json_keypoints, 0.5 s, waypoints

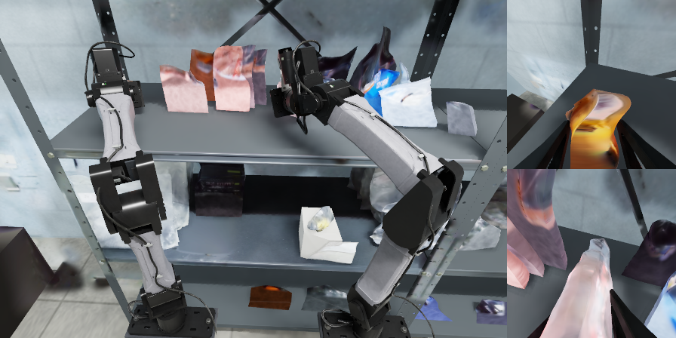R 377 -41 427, 93 9 -35, 16 -97 18, 45. L 411 418 413, 86 36 -35, 39 -92 0, 66. Camera -356 14 727, 81 4 -58, 5 -100 0
{"right": {"points": [265.3, -51.9, 468.9, 372.1, -9.5, 421.4, 382.7, -72.4, 433.4]}, "left": {"points": [307.2, 374.6, 455.1, 427.3, 378.9, 412.9, 394.1, 457.7, 412.7]}}

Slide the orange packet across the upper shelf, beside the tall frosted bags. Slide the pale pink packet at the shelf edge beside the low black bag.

{"right": {"points": [273.1, -49.8, 465.8, 380.8, -9.9, 419.3, 390.4, -69.7, 431.1]}, "left": {"points": [314.8, 373.3, 449.3, 434.5, 372.1, 407.1, 406.8, 449.9, 407.1]}}
